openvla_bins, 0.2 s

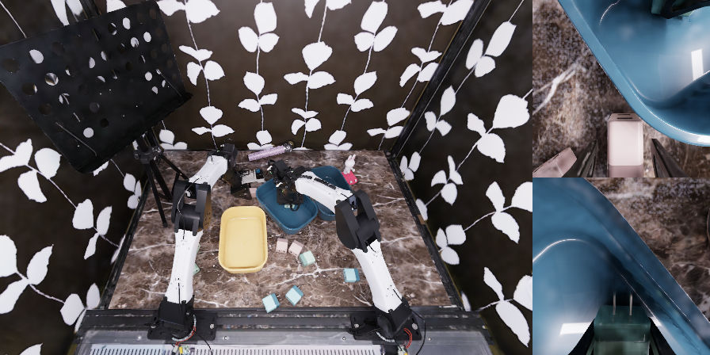R 96 98 1018, 6 37 93, 100 0 -6, 41. L -73 63 1041, 49 53 69, 9 76 -64, 51. Camera 867, 1 -64 -77

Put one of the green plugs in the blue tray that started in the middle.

128 127 128 129 128 128 0 128 128 128 128 128 128 139
